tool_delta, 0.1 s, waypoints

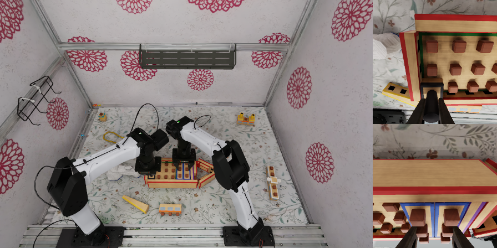R -24 797 394, -5 96 -27, 100 5 1, 45. L -167 775 357, -3 100 -1, 100 3 1, 17. Camera 890, -1 77 63, 100 1 0

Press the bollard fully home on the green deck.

R505506511494501501456 L500504498496502500483
